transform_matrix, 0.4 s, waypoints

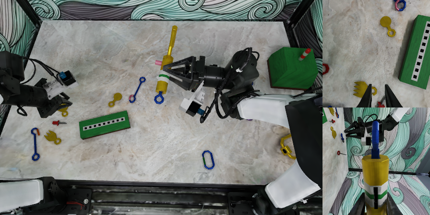R 322 -22 231, 8 99 7, -16 -6 99, 28. L 296 308 101, 33 -36 -87, -84 -53 -10, 19. Camera -2 -18 698, 42 3 -91, 2 -100 -2
right matrix: -0.984 -0.157 0.080 0.322 0.090 -0.058 0.994 -0.022 -0.152 0.986 0.071 0.231; gripper: 0.028
left matrix: 0.426 -0.843 0.329 0.296 -0.769 -0.529 -0.359 0.308 0.477 -0.100 -0.873 0.101; gripper: 0.019

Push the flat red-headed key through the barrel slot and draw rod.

right matrix: -0.985 -0.156 0.077 0.321 0.087 -0.058 0.994 -0.021 -0.150 0.986 0.071 0.231; gripper: 0.000
left matrix: 0.191 -0.977 0.089 0.269 -0.962 -0.205 -0.181 0.371 0.196 -0.051 -0.979 0.071; gripper: 0.020
